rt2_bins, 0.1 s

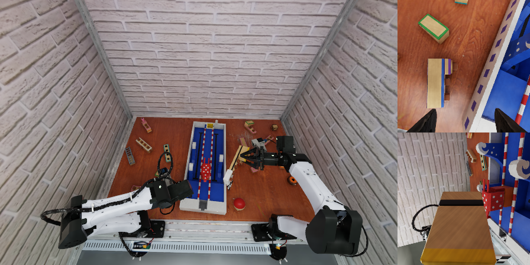R 260 -153 245, 20 94 -29, -9 -28 -96, 31. L 150 172 116, 50 3 -87, 33 -93 15, 66. Camera -118 50 890, 63 1 -78, 2 -100 1

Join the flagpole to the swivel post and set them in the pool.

0 128 128 128 128 128 128 255 128 131 122 131 129 128 69
